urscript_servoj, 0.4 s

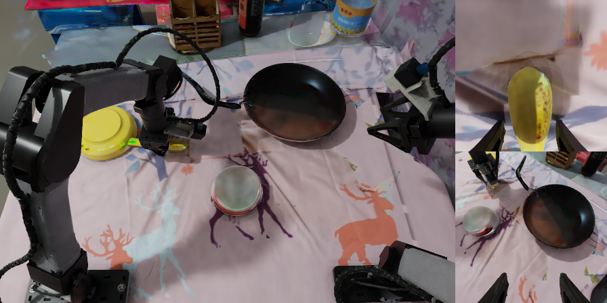R joints -22 67 62 -67 -47 -66, 255 -278 232, 46 60 -65, 79 -61 0, 55. L joints -23 118 79 -51 -1 73, 343 169 18, 1 2 -100, -99 11 -1, 54. Camera -78 9 722, 49 -1 -87, -2 -100 0
servoj([-0.3802, 1.1770, 1.0874, -1.1730, -0.8183, -1.1561]) # right
rq_move(105) # right
servoj([-0.3939, 2.0511, 1.3750, -0.8976, -0.0187, 1.2813]) # left
rq_move(107) # left

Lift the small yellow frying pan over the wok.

servoj([-0.3638, 1.2025, 1.1152, -1.1860, -0.8189, -1.0715]) # right
servoj([-0.3939, 2.0489, 1.3795, -0.9049, -0.0185, 1.2812]) # left
rq_move(255) # left
